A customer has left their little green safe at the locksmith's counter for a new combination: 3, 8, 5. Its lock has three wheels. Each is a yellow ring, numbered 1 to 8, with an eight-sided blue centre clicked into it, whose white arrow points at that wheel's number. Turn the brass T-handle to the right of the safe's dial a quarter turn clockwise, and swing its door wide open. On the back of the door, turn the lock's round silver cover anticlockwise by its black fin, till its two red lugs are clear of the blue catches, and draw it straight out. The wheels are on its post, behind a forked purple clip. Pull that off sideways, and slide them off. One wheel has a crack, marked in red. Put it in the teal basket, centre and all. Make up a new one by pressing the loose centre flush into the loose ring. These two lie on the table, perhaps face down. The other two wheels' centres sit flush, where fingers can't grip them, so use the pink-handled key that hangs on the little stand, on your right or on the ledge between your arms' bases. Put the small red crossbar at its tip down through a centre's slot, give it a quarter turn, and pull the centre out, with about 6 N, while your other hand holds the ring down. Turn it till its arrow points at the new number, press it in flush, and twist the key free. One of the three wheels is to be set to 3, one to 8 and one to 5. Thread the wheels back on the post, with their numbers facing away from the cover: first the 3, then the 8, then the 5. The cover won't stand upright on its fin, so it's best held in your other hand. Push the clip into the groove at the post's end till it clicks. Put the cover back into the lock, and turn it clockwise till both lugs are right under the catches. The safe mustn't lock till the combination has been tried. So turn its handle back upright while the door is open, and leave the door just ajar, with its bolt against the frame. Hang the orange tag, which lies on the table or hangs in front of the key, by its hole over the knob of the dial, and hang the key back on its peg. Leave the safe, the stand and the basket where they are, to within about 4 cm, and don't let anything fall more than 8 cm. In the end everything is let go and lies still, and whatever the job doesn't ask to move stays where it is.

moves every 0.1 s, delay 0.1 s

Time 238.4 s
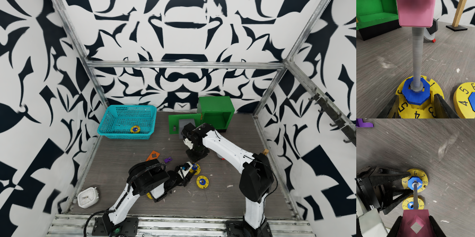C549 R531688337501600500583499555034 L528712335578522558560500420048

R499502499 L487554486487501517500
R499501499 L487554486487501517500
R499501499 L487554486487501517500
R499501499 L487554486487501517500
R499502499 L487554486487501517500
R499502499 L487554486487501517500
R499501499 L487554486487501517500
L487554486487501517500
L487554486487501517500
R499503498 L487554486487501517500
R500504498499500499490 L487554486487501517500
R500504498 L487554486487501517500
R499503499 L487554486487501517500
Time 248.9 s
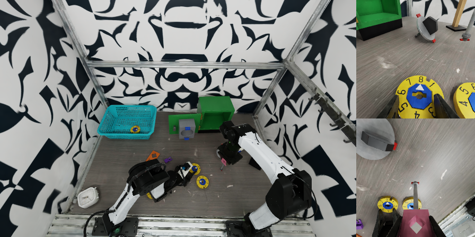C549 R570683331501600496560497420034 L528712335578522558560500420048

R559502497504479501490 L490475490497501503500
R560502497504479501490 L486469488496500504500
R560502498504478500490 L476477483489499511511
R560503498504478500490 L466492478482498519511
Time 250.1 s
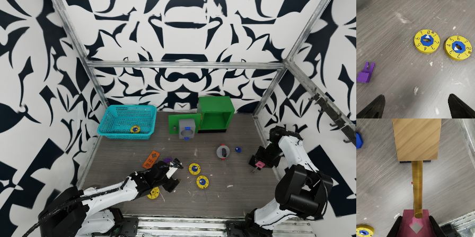C549 R615689334498600498581500442034 L498697319548578540566498425086

R506494505502497499490 L435508458467495532500
R505493504502498499490 L435503458468495531500
R505493504 L436500456469495531500
R504493504 L438499455469496531500
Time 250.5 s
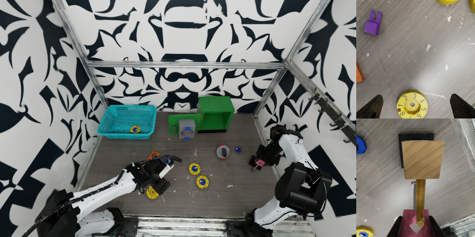C549 R615690334498600498582500443034 L482697312521596520571499430089

R504493504 L453500464476498523500
R504493504 L469499474484499515500
R504493504 L482497483491500508500
R504493504 L490496490494500505500
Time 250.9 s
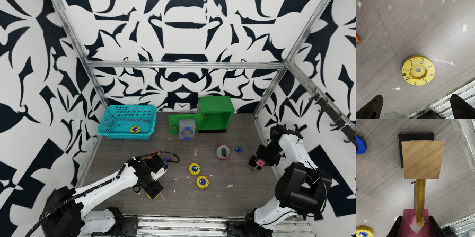C549 R615689334499600499582500443034 L472698305504600504573500431089

R504494503 L493496493496500504500
R503496501 L494495495497500503500
R501498499 L495495496497500503500
L496495496497500502500
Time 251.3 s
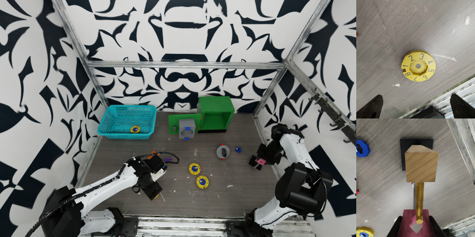C549 R616688335499600500583501444034 L471698304503600502573500431089

L496495497497500502500
L496496497497500502500
L496496497497499502500
L496496496497499502500
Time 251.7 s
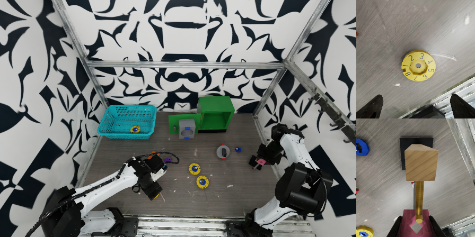C549 R616688335499600500583501444034 L471698304503600502572500431089

L496496496497499502500
L496496496497499502500
L496496496497499502500
L496496497497499502500
L496497497498499502500
L497498497
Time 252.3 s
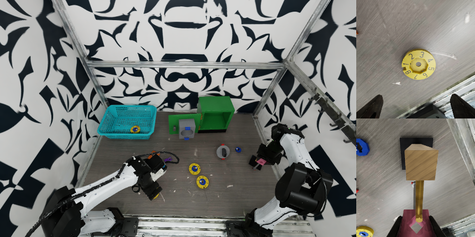C549 R616688335499600500583501444034 L471697304502600501573500431089

L498499497
L498499498
L498499498
L498499498
L498499498
L498499498
L498499498
hold
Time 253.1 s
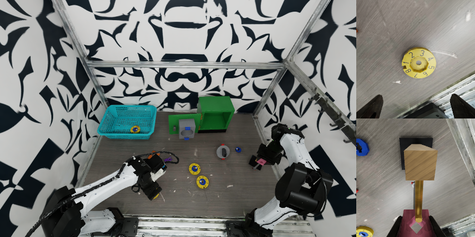C549 R616688335499600500583500444034 L470697304501600501573500431089

hold
hold
hold
hold
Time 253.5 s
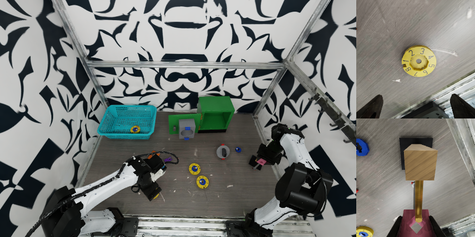C549 R616688335499600500583500444034 L470697303501600500573500431089

hold
R502500502
R504501503500501500490
R504501503
R502503501
R500505500
R499505500
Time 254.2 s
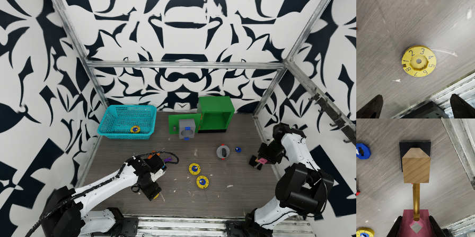C549 R617687336500600501582501443034 L470697303501600500573500431089

R499505500
R499505500
R499505500
R499505500
R499505500
R499504500
R499502500
hold
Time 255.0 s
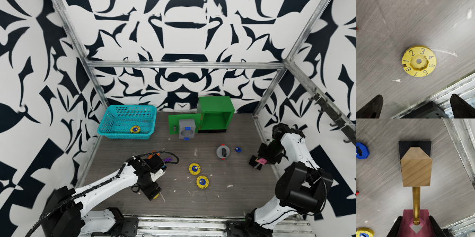C549 R617688336500600500582500443034 L470697303501600500573500431089

hold
R501501502
R503501504
R504501506
R504501506501501500490
R504501505
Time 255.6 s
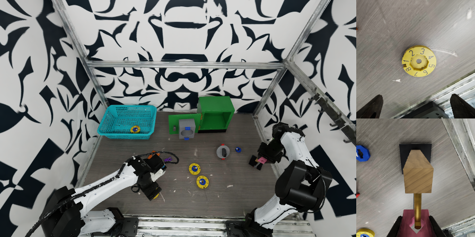C549 R618688337499600500582500443034 L470697303501600500573500431089

R505500506
R505500506
R504501504
R502501502
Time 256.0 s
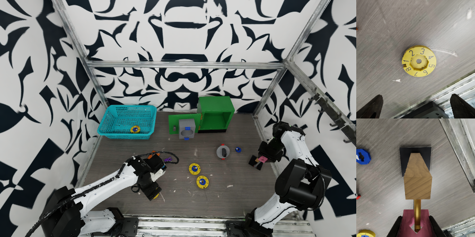C549 R619688338500600500582500443034 L470697303501600500573500431089

R502501501
R501501501
R501501501
R501501501
R502501501
R501501501
R501501501
hold
hold
R501501501
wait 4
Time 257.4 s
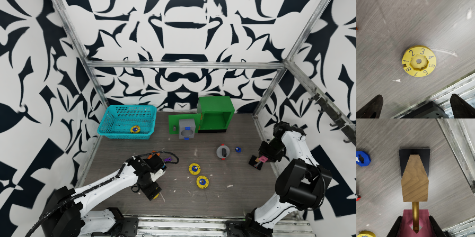C549 R620688339500600501582501442034 L470697303501600500573500431089

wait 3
R501501501
R502501503
R504501505500500499490
R505500507
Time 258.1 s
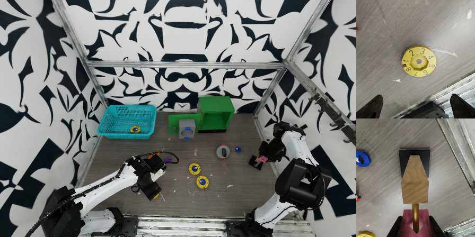C549 R620688339500600501582501442034 L470697303501600500573500431089

R506499509
R507499511
R507499511501501499490
R507499511
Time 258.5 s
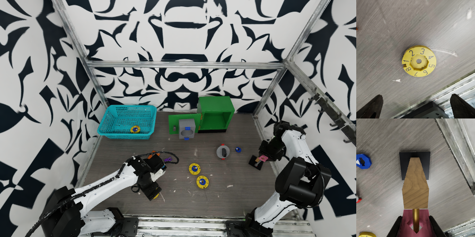C549 R621688341500600501581501442034 L470697303501600500573500431089

R506499508
R504497506
R503496504
R503496504
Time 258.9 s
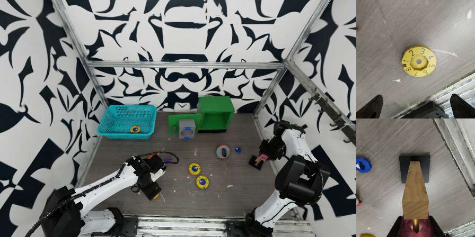C549 R622689342499600500581501442034 L470697303501600500573500431089

R503496504
R502496504
R502496504
R501498502
hold
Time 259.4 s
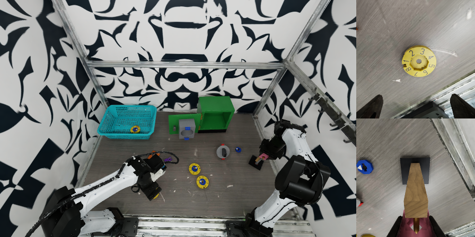C549 R622688343500600502581501441034 L470697303501600500573500431089

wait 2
R501501501
R501502502
R501503503
R502504503
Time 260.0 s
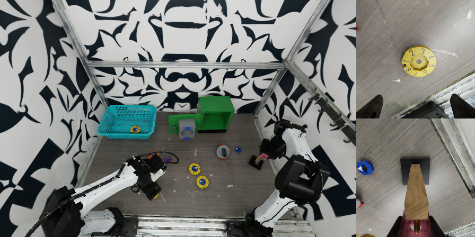C549 R622689343500600501581501441034 L470697303501600500573500431089

R502502503
R501501503
R501500502501500499523
R501500502501500499523
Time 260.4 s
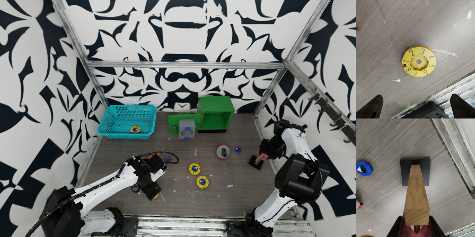C549 R622689343500600501581501441035 L470697303501600500573500431089

R501500502501500499521
hold
hold
hold
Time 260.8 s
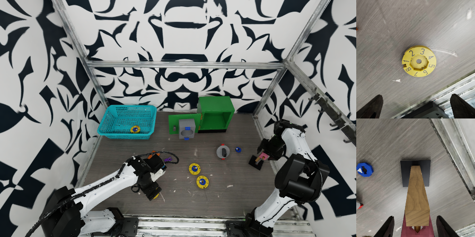C549 R623689344500600502581501441056 L470697303501600500573500431089

hold
R500487500
R500473500
R498463501
R495462499
R483478504497499501500 L503510502
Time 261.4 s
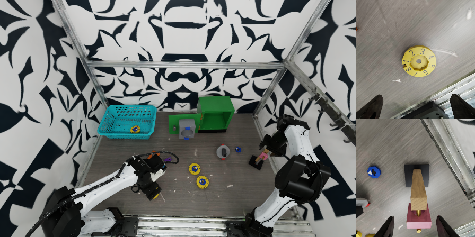C549 R624679347503600507581502442056 L470697303501600500573500431089

R474492511497498502500 L506519504
R466505519497497502500 L507527504
R465509525499497502500 L506534503
R474507520 L504528500
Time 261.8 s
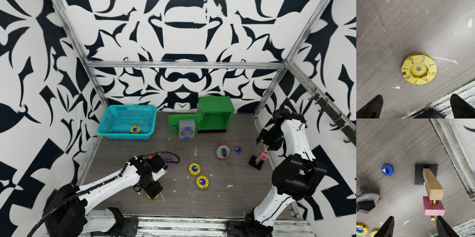C549 R616677353502600506584502446056 L472702305501600501573500432089

R476508523502500501500 L504525500
R475510527504499500500 L503525500
R481508523504500500500 L501522498
R482515521503499500500 L499521496
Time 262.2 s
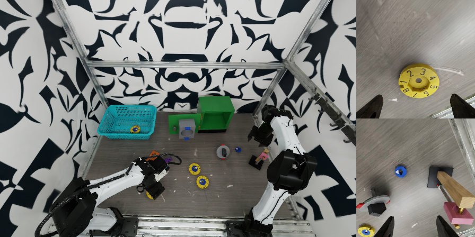C549 R608680360502600508586503449056 L474708307502600502573500432089

R485520520 L499520496
R489528517 L498521495
R492533513 L497522494497500502500
R493534508 L497519494497500502500
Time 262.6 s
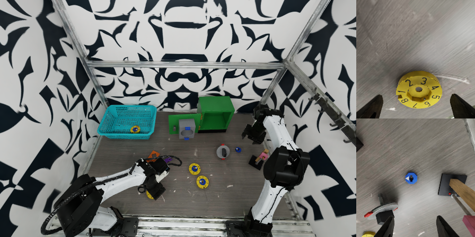C549 R605686365502599510586504449056 L474712307502600502573500432089

R496523505 L497515494
R497519504 L496511493
R497518503 L496509493497500502500
R496519501 L495509492497500502500
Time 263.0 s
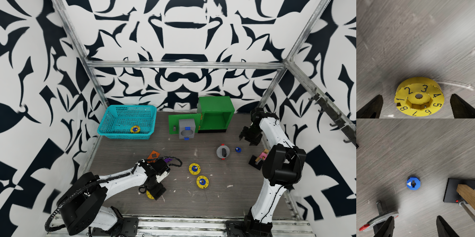C549 R605691367502599511586504449056 L474713307502600502573500432089

R496519500 L495509491497500502500
R496518500 L494509491497500502500
R496517500 L494509491497500503500
R497517500 L495508492497500502500
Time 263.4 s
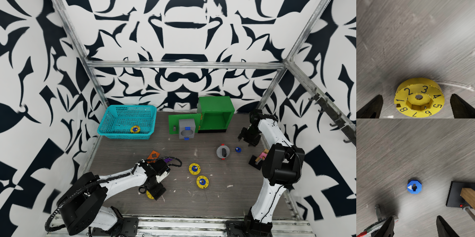C549 R604695367502599511586504449056 L474713307503600502573500432089

R496517499 L495508492497500502500
R497515498 L495508492497500502500
R497512497 L495507492497500503500
R497510497 L495507491496500503500
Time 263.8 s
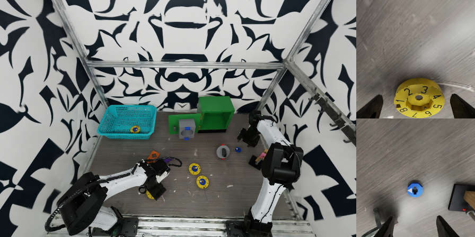C549 R604697368502599512586504449056 L475713307503600503573500432089

R497509497 L494508491496500503500
R496509496 L495507492497500502500
R496509496 L495507492497500502500
R497509495 L495507492497500502500
R497509495 L495508492497500502500
R497509495 L495508492497500503500
R497508495 L495507492497500503500
R497508496 L494507492496500503500
R497508496 L494507492497500503500
R497508496 L495507492497500502500
R497508496 L495507493497500502500
R497508496 L495507492497500502500
R497508496 L495507492497500502500
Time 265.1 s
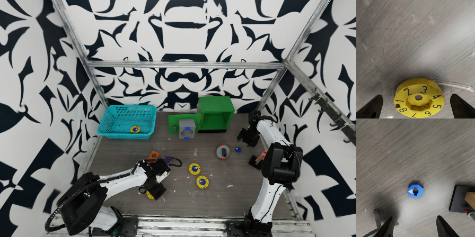C549 R604698368502599511586504448056 L475713307503600503573500432089

R498506496 L495508492497500503500
R500503498 L494508492497500503500
L494507492497500503500
L494507492497500503500
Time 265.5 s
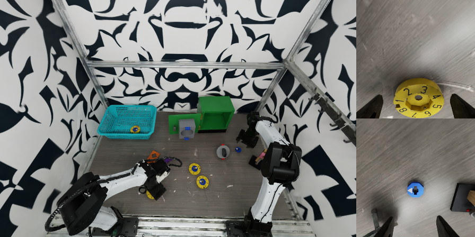C549 R603699367502600510586504448056 L475714307503600503573500432089

L494507492497500503500
L494508492497500502500
L495508492497500502500
L495507493497500502500
L496505494497500502500
L496505494497500502500
L497505495497500502500
L497505495
L497505495
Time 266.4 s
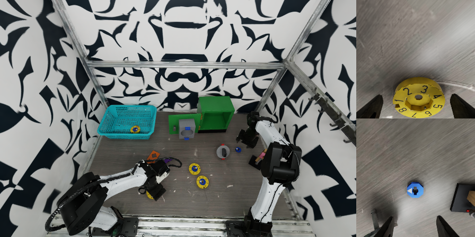C549 R603699367502600510586504448056 L474714307502600502573500432089

L497505495
L497504495
L497505495
L496506494497501502500
L496506494497501502500
L496506494497501502500
L496505494497501502500
L496505495498501502500
L497505495498501502471
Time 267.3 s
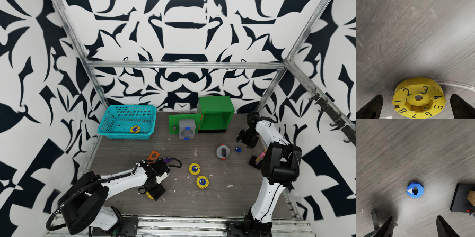C549 R603699367502600510586504448056 L474715307501600501573500432089

L497504495498501501471
L497504495498501501484
L497504495498501501494
L497504495498501501494
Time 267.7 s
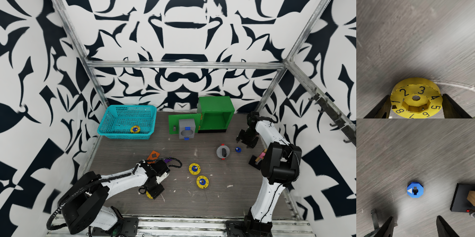C549 R603699367502600510586504448056 L474715306501600501573500432067

L496504495498501501494
R500509502498500501500 L497491496498501501504
R499519503495500501500 L497479496
R499529504493500501500 L502472500498505501500
R499534506491500502500 L510467507500509500500
R500527507494500501500 L522475516500518499500
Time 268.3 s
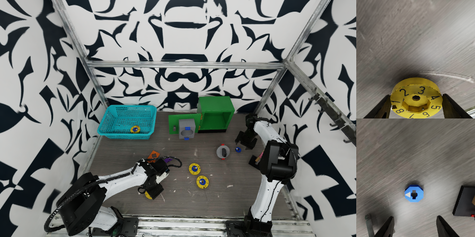C549 R603707367500600502585501448056 L474709307500600500572500430067

R500519508497500501500 L528485519500525500500
R499512505 L531495521499531501500
R500511506 L533498523499533501500
R499508506 L535496525499535500500
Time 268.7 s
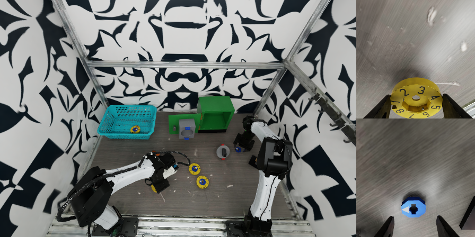C549 R604713368500600499585500448056 L484707313500600500552500415067

R499507504 L537495527500535499500
R499506501 L536496526500536499500
R499506500 L534497524500536500500
R499505500 L526503518500530500500
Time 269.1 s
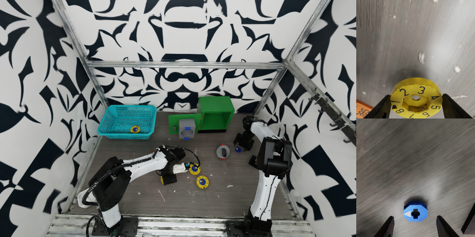C549 R604713369500600501585500448056 L496707322501600500522500402067

R499505499 L519509512499523501500
R499505499 L509514505499515501500
R498505499 L506517504500509500500
R498506499 L505515504501505499500
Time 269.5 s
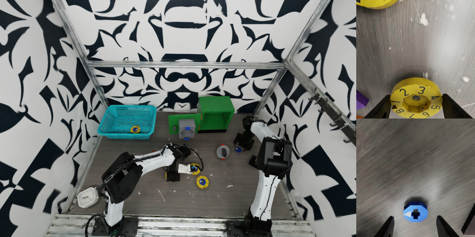C549 R604713369500600501585500448056 L499712325499600499504499400067

R499505499 L505515503501503499500
R499505499 L503511501
R498505499 L502507500
R498505499 L502503500
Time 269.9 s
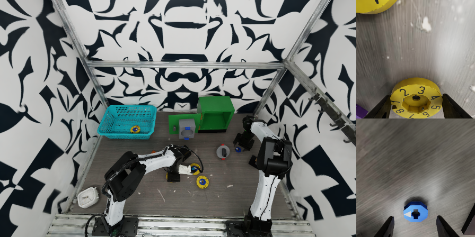C549 R604713369500600501585500448056 L500715325500600499503499400067

R498506499 L501503500
R499506499 L501503500
R498506499 L501503500
R498505499 L501503499
R499505499 L501503499
R498505499 L501503499
R498506499 L501503499
R498505499 L501503499
R499505499 L501503499
R499505499 L501503499
R498505499 L501502499
R498505499 L500502499
R498505499 L500502499
R498505499 L500503499
R499505499 L500503499
R499505499 L500503499
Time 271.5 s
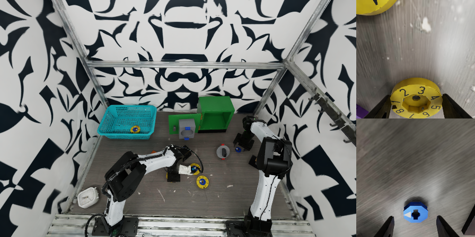C549 R604714369500600500585500448056 L500715325500600500502500400067

R499502500 L500502499
L500502499
L501502499
L500502499
L500502499
L500502499
L500502499
L500502499
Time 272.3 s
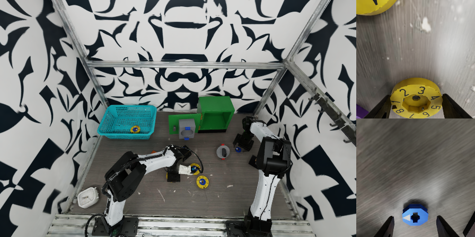C549 R604715368500600499585500448056 L500715325500600500502500400067

R499498501 L500502499
R499498501 L500502499
L500502499
L500502499
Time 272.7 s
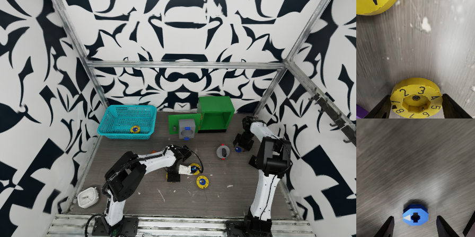C549 R604714369500600500585500448056 L500715325500600500502500400067

L500502499
L500502499
R499502499 L500501499499500500523
R499504499499500500500 L501500499500500500523
R499506499 L500498499500500499515
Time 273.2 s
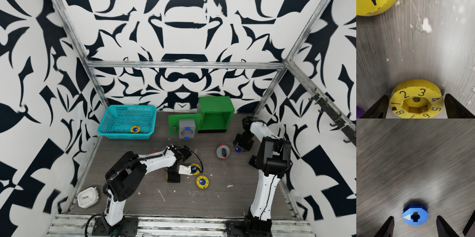C549 R604714369500600499585500448056 L500716325499600499502499400088

R499508498 L501493500
R499509498498500500500 L502493501
R499509498 L501493501
R500508498 L501479501
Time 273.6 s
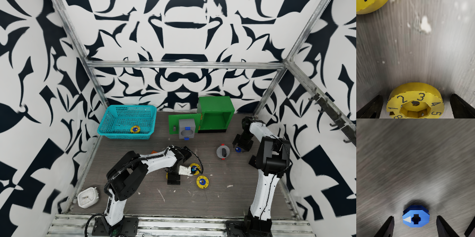C549 R603716368500600498585499448056 L500717325499600499502499400089

R500505499 L501466500
R500503500 L493455500502496496500
R500503500 L487444501505492492500
R500503500 L467441500509481486500
